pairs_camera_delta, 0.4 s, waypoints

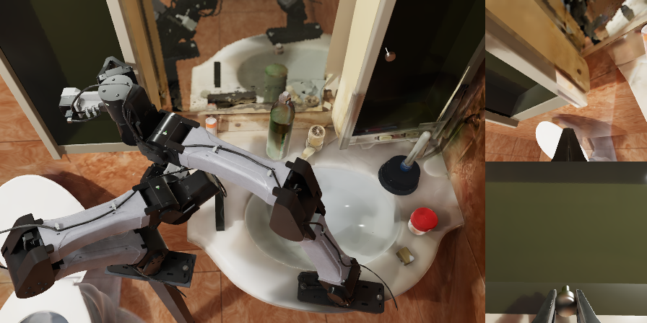R -259 -190 858, -39 -74 54, -3 -58 -81, 20. L -199 -1 1021, -36 -57 74, 75 30 59, 0. Camera 1051, 0 -50 -87

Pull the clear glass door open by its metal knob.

R: position x=-10 y=+54 z=-38 rotation rx=-0.2 ry=-1.3 rz=-1.5 grip=-6 | L: position x=+0 y=+0 z=+0 rotation rx=+0.1 ry=-0.1 rz=+0.0
